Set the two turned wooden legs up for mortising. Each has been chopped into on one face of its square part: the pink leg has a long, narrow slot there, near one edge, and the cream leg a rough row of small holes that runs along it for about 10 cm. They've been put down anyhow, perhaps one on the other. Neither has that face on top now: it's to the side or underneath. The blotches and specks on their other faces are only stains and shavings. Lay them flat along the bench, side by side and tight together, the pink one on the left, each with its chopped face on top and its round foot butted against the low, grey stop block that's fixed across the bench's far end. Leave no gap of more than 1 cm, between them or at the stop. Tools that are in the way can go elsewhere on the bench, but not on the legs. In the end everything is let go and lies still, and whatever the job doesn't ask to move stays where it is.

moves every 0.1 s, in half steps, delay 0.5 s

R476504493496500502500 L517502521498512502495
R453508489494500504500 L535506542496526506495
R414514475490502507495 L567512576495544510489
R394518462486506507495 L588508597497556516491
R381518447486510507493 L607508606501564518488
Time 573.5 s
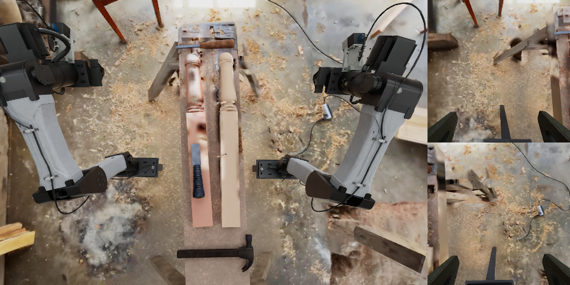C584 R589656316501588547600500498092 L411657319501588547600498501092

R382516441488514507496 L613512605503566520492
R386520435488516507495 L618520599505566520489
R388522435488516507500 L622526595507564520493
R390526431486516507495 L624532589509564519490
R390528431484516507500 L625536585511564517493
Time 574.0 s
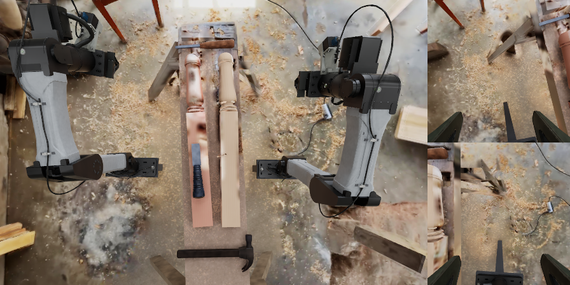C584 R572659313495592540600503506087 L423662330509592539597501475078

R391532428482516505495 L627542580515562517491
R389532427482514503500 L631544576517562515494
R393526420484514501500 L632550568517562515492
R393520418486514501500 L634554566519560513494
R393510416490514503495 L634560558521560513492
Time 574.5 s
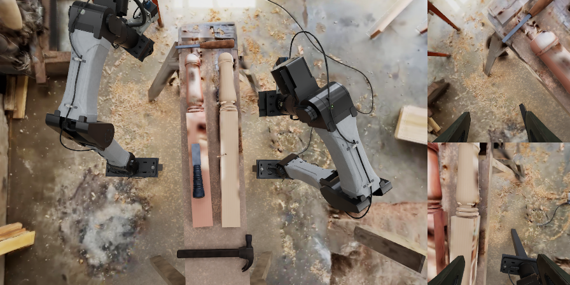C584 R544663298490595530599507512079 L449672349515594531575510435061

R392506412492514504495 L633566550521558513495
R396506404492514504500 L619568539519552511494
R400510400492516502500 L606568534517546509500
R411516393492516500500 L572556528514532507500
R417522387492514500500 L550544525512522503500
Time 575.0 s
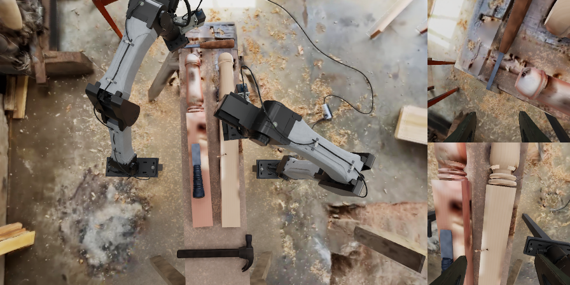C584 R519671280491598517599507514074 L477685362519593530541520411048

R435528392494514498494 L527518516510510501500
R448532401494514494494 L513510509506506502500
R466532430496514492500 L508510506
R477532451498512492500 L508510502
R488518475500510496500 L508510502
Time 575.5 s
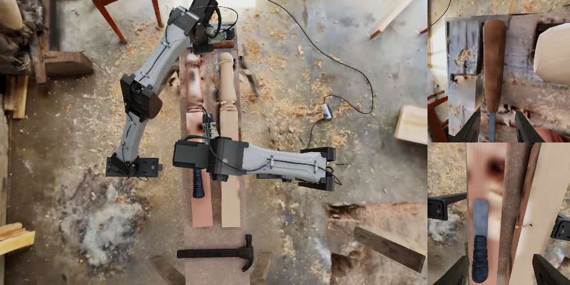C584 R498675259492599512599506514070 L498701368523592531511529405041

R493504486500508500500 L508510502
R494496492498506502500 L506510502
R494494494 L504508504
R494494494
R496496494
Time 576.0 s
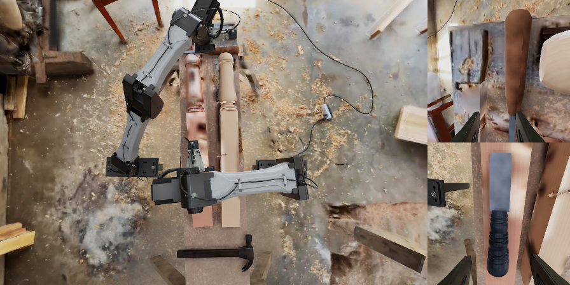C584 R490683243499599510599500511065 L500702370524591533507532406041

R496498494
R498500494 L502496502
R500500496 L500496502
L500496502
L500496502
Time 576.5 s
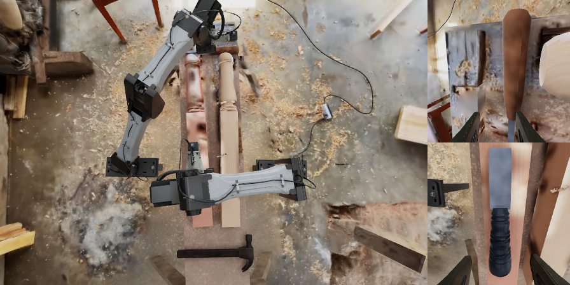C584 R489683242499599510600500508065 L501704370523592533507532406041

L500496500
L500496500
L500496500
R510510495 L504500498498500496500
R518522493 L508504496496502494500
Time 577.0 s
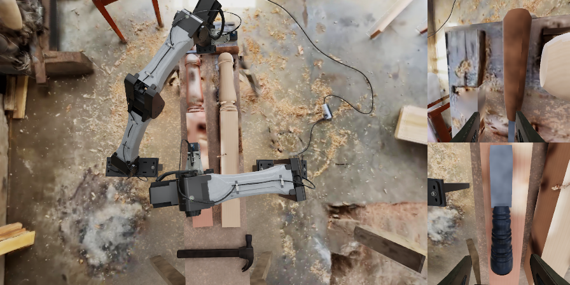C584 R489683242499600510600500507065 L501704370523592533507532406041

R522544493 L511516491492502494500
R520550497 L515526487488504493500
R516542501 L517536485486504493500
R516532503 L517538485485504491500
R514520503 L513534487488502493500
R512510503 L507536486486502497500
R512500503 L503540484486502499500
R510492503 L501540486488500501500
R510490501 L501530488490500501500
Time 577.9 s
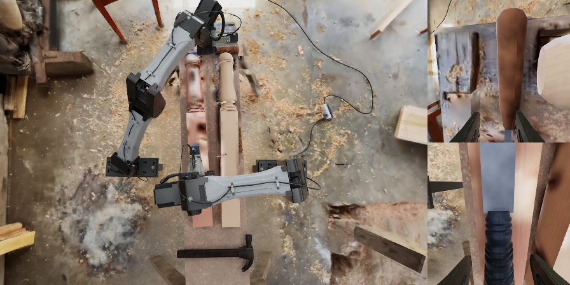C584 R490694240501600510600498508065 L502707369525592530506529405041

R508490502 L499528488490500501500
R508490502500500504460 L499526488490500501500
R508490502500500504460 L499522488492500498500
R508490502500500502468 L499516488492500498500
R506492502500500500479 L499516488492500498500
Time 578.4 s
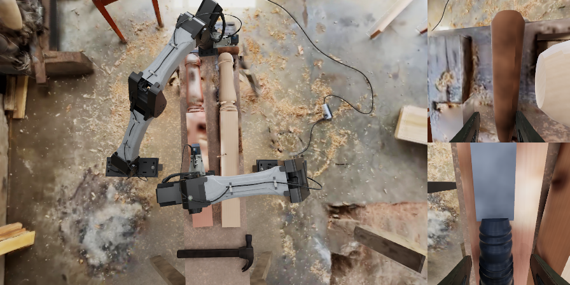C584 R491698240502599510600497508065 L504710369527592527505527404041

R504492502500500502479 L499506490494500498500
R504492502500500502479 L500504492
R490486501 L498504494
R478480497
R473456492500496502490
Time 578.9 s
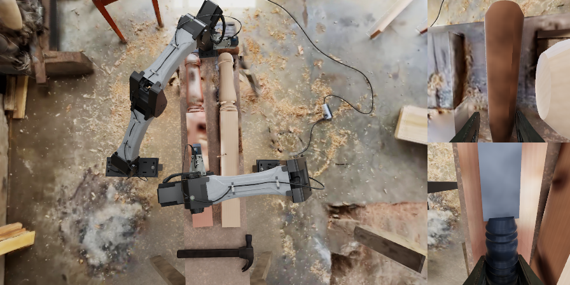C584 R491697240501600510600499508033 L504713368526593525505525403041

R471438486500490504490
R487454447500458500490
R499474410500428498490
R515492387502404496490
R523496382502396496490
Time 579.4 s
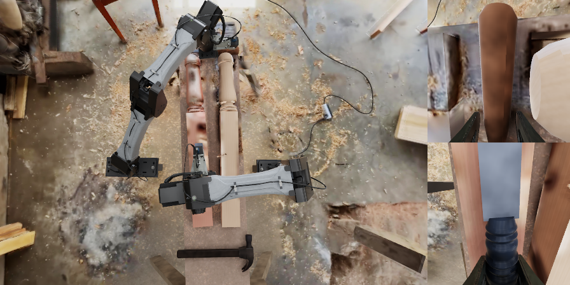C584 R493694240501600510600498508033 L504713367527593523505523403041

R527494388500394496490
R531492390500392498490
R533488388498390500490
R535486386496390502490
R535494384494390504490
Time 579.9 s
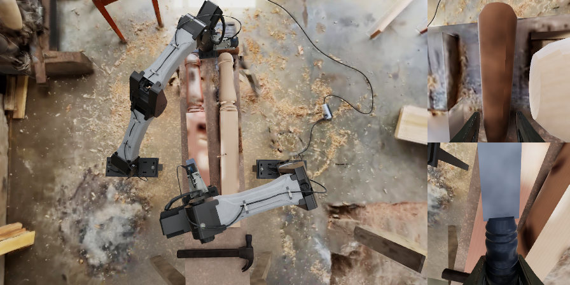C584 R495686225498600509591498542033 L504713367527593523505522403041

R537504384494390506490
R523548410494416504490
R515590443498442502490
R509618483504468496490
R506616502506484496490
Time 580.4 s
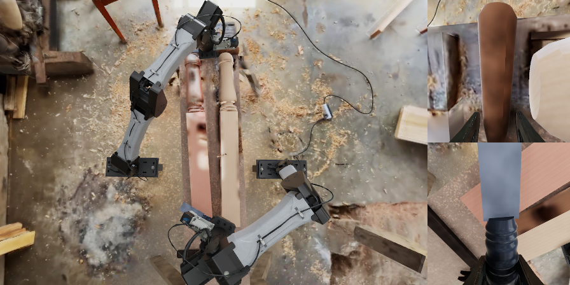C584 R505685201495600507543496590033 L504713367527594523505522403041

R504588504502490498490
R502568502500494500490
R500544500
R500530500
R498514498
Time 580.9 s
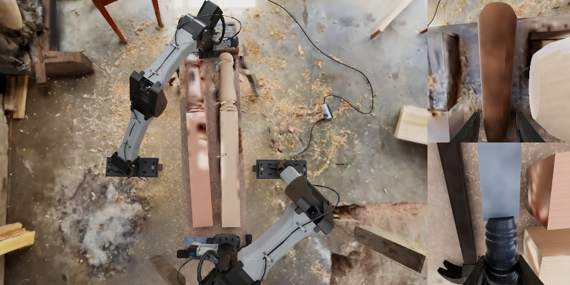C584 R510700187491600501501500600033 L504713367527594523505522403041

R496506496
R494500494
R494500494
R494500494
R494500494
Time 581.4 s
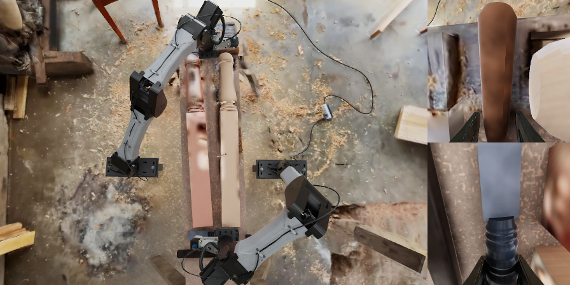C584 R511713188492600502499498600033 L504713367527594523505522403041

R496500496
hold
hold
hold
hold
R500500498500500500517 L500502500500500500466
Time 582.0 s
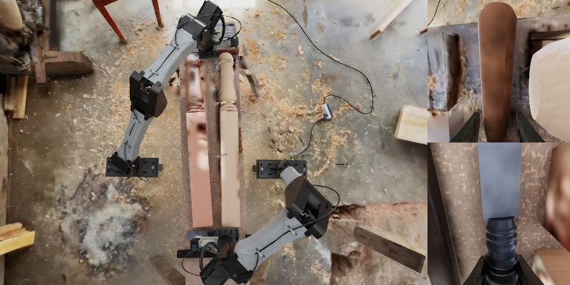C584 R511713188492600501498499600033 L504713367527594523505522403041

R500500498500500500517 L500502500500500500466
R500500498500500500513 L500502498500500500480
R498502504 L500502498500500500480
R498502504 L500502498500500500480
R498502504
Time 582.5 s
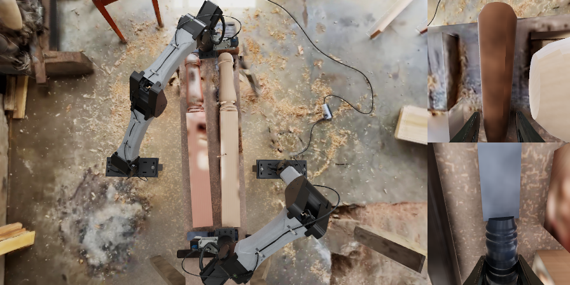C584 R511713188491600501497499600034 L504713367527593523505523403035

R496492502 L498488502504500500490
R494480498 L498474506508500502490
R492452494 L499438510518500501490
R488432493 L499400516528500502490
R487410517493508508505 L500350502536500502490
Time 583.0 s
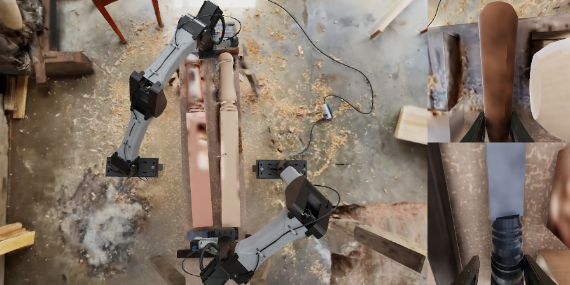C584 R511713187491600500497500600048 L504713367527593523505523403028

R488396541485518515505 L501302490544502499490
R499386576477530521508 L506294441538506494490
R504380594472538530506 L512298397529510486490
R525400611470544530510 L499340358513512485490
R541428620473546524507 L501384324499518484490
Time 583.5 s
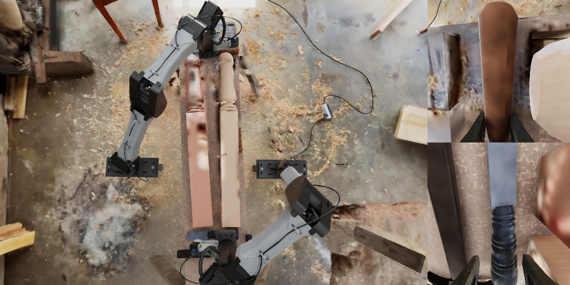C584 R511704187492600501497499600050 L503713367525594525505524403028

R552452623471550522511 L501426318493518484490
R555462621469552524508 L488448332493512484490
R558472623467556524511 L482452343495508484490
R555478621465560524507 L485450345499506482490
R547486609469558518507 L490448342501506478490
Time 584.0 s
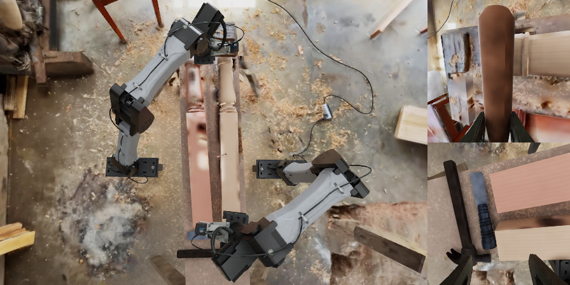C584 R513679205472595487515518597064 L499692350521592533501533406028

R540490596471554514500 L490450342501506476490
R529490578475544510500 L492452342500506474490
R520490565478534507500 L495452344500506474490
R511478555483526511500 L499454344498504472490
R503462554485522517500 L499456346496502474490
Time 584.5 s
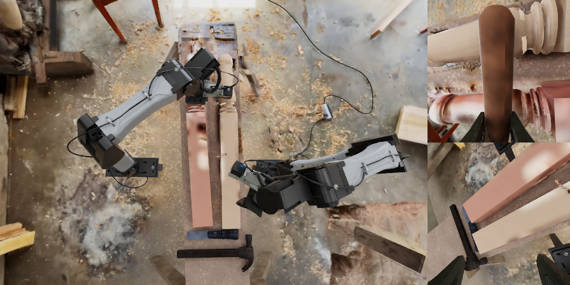C584 R525667235443581486544544578080 L494692314522595520491523403028

R498444558487522525500 L503462348495498478490
R490438567488522529500 L505468349493496480490
R487436583486522535500 L509472353491492487490
R486432599484524539500 L513472355491488491490
R491434613483520547506 L521470354493486490490
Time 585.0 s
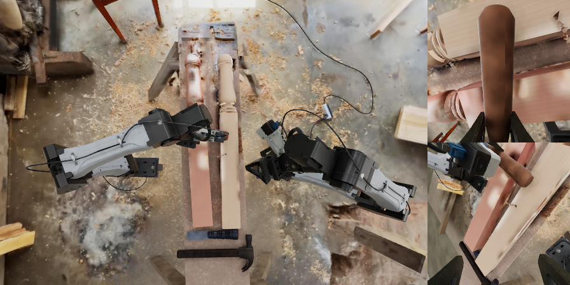C584 R533663257433574504567557547083 L491690278531594514481520404028

R497436618483518551506 L533464354493486488490
R501446612481514551505 L543448351493484484490
R502452600483508549500 L547440351491484483490
R501462576484504541500 L553442347489486483490
R500470560488502535500 L553446345487488483490
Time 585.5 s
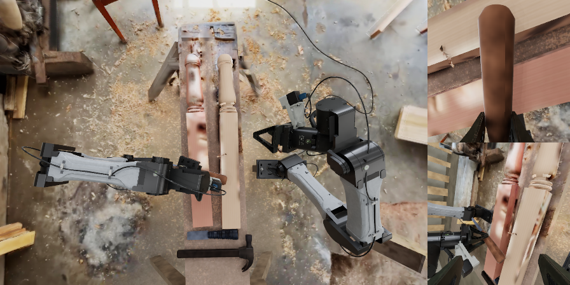C584 R536652277426563523567571521085 L489692242531595505471515405028

R496476534492498527500 L557454342487490485490
R495478514495496518500 L556460340485492487490
R492482506497496514500 L556474340483492489490
R494486506497496510500 L554484340483494491490
R494490508497498510500 L542502341482496493490
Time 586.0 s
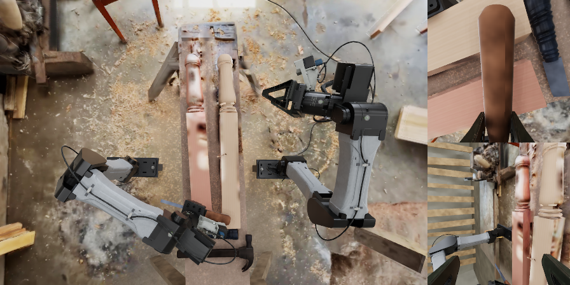C584 R539646299417547528550587502091 L493692209527596504470512406028

R496490508496498508500 L532516340480498495490
R496494506496498506500 L522534366482498495490
R498496506 L519546391484498495490
L520540429486496493490
L525528452487496491490
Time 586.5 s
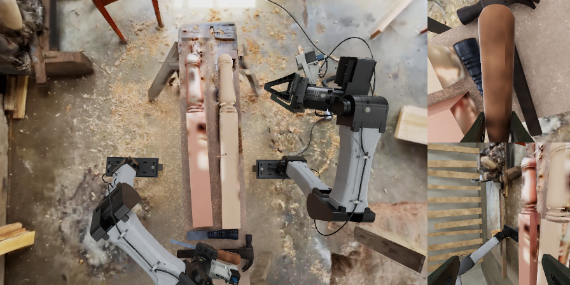C584 R539644301414542527544590501091 L502696177525597501470509405028

L522506471489498489490
L513510483494500492490
L507506490
L502500494
L502496496
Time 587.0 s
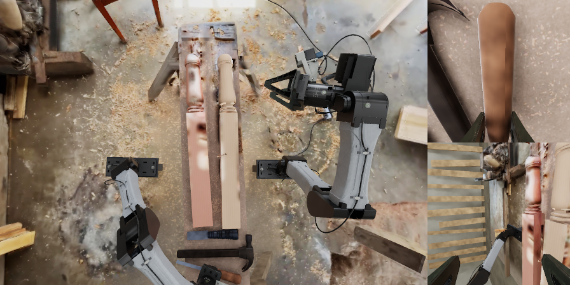C584 R538643303412540526541591500091 L504712156523597496470503405028

L502496496
L502496496
L502496496
L502496496
L502496496
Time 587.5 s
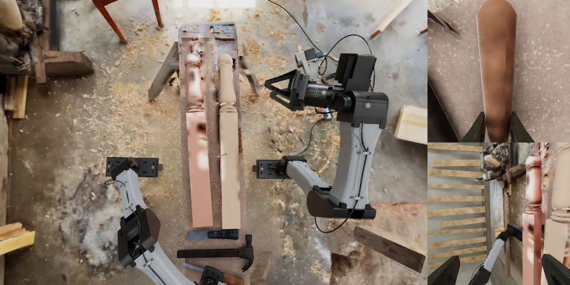C584 R538643302412540526541591500091 L507714153526596493470501405028

L502496496
L502496498
L500496498
L500496498
hold
L500496498500500500526
L500496498500500500526
L500496498500500500520
hold
L502496500
L502496500
L504488498
L508480496
L511462489
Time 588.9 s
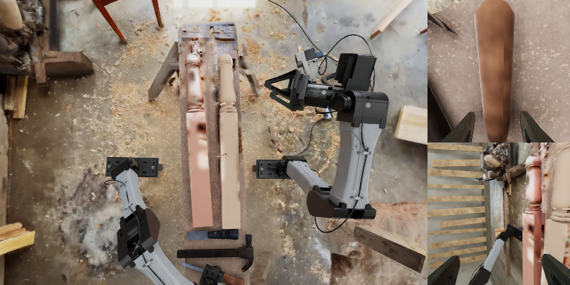C584 R538643302412540526541591500091 L506714153526596492470501405053

L511452489
L517434509496490498500
L522422527496482500500
L532426572494458504506
L547438611490436507506
L547450651493418510507
L534436668491410511505
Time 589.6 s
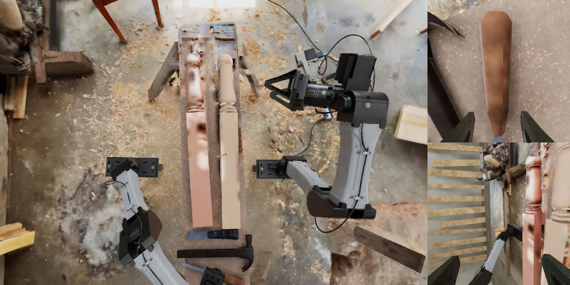C584 R538643302412540526541591500091 L506708153525597494470502405053

L518428665486410507508
L510434660486410505506
L506450662486412507508
L504464664489412509506
L504474666489412509508
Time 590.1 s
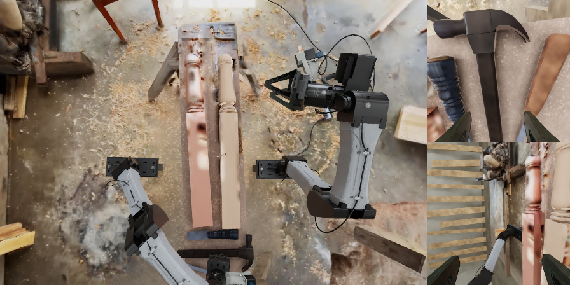C584 R538643303412540526541591500091 L512700171518598504500504400061

L504476664488412507506
L504476660488412505508
L504476658488412503505
L502478658488412499507
L500480658488412497505
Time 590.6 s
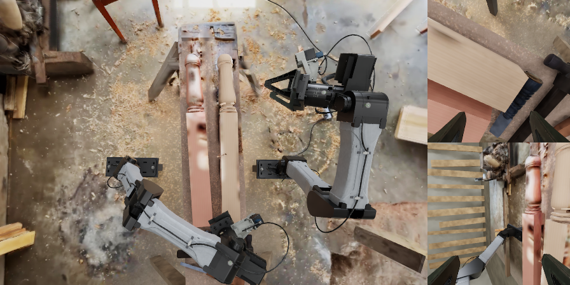C584 R538643303412540526541591500091 L516692205509599508554502416074

L491486643490420497506
L484494627490428499500
L481506587492446498500
L481516557494462498500
L487508525496478498500
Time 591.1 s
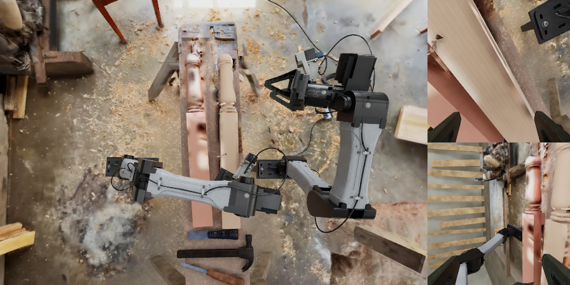C584 R538643303412540526541591500091 L520691239500600507591502459086

L489492509496488496500
L490482505496492494500
L490482505496492494500
L492482506498492494500
L492482506498492494500
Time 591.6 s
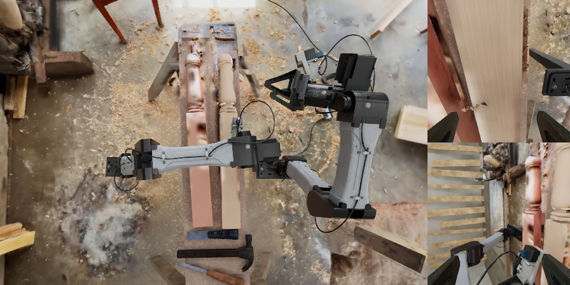C584 R538643303412540526541591500091 L519695261496600504600504496090

L494484506498494494500
L496490502
hold
hold
hold
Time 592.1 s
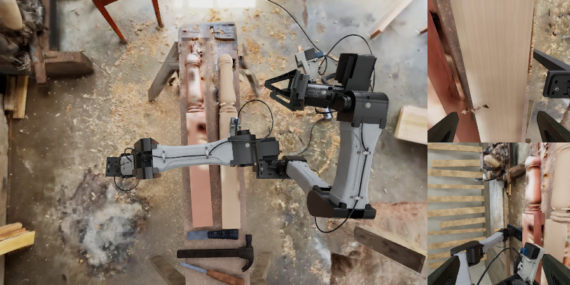C584 R538643303412540526541591500091 L519695261496600502600504499090

hold
hold
L504520502
L508536502500500502500
L504550502
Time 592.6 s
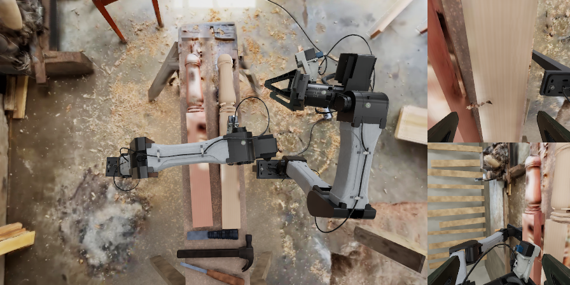C584 R538643303412540526541591500091 L518693262499600501600501501090

L500554502
L496552500
L494542500
L496526500
L496518500
L498508500
hold
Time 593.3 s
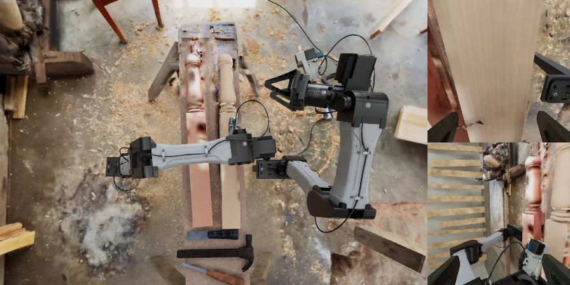C584 R538643303412540526541591500091 L520701262499600501600501501090

hold
hold
L500498500502498498460
L500498500502498498460
L500498500502500500469
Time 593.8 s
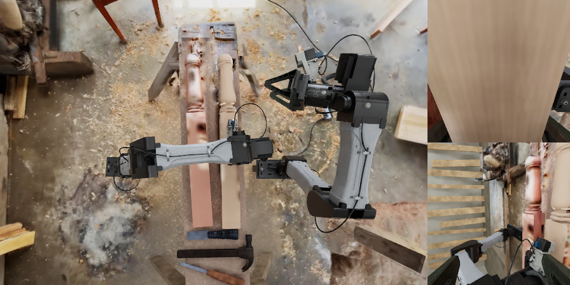C584 R538643303412540526541591500091 L519707262497600501600503501090

L502498502502500498476
L502498502502500498475
L502498502502500498475
L510466507506500492490
L519434513509500485490
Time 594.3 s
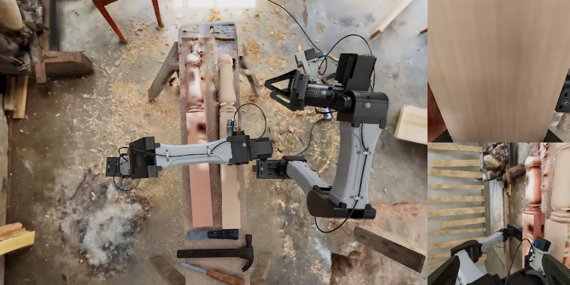C584 R538643303412540526541591500091 L519707262498600501600502501064

L519384517511500479490
L523336521514500473490
L531298546521510447490
L534288570525522424490
R494496502510498503500 L505286590535532418490
R488494505518498507500 L474268598545540415490
R476488499533492512500 L448262595553542413490
R467488486535488518500 L435270590559544414490
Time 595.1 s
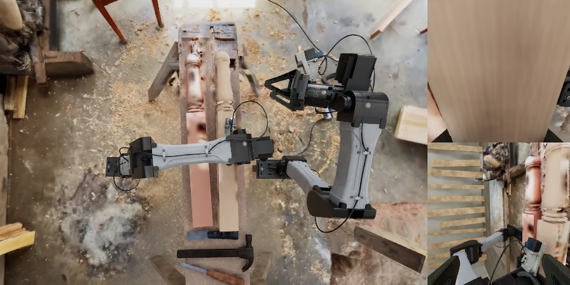C584 R538643303412540526541591500091 L517698262495600501600505501064

R458482474539482522500 L429284580565544416490
R458482468538478524500 L428292570569544420490
R460480464537474522500 L435294550575544421490
R464484464537472520500 L444288531579546421490
R466484462541472516500 L456280507585550421490
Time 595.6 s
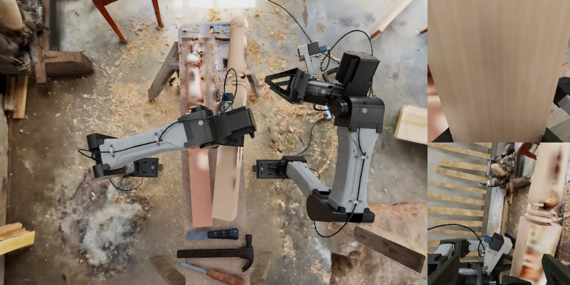C584 R537641306411533533540589520091 L517673278538592511592464486064

R468486460543472513500 L463274482589554422490
R469484456547474511500 L470278464592558426490
R471486454547476511500 L473284450594560430490
R473488450549476511500 L474302439596562436490
R475490447549478511500 L474320433599564442490
